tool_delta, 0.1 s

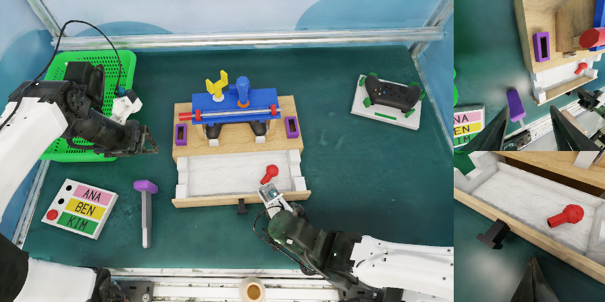R 72 683 189, -38 69 62, 84 -2 54, 0. L -220 562 305, 38 92 12, 92 -37 -12, 60. Camera 708, -4 88 47, 100 5 0

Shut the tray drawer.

R529511520502507501500 L476487509521477486499
